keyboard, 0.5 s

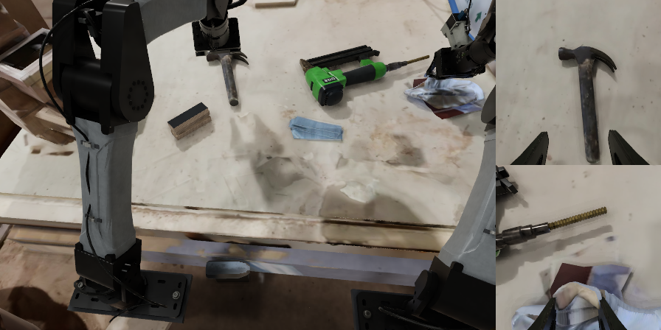R 476 504 629, -4 82 58, 100 1 5, 40. L -94 420 650, -8 79 61, 99 2 11, 58. Camera 560, -4 82 57, 100 5 0

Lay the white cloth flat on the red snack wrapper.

R> f7 w3 x40
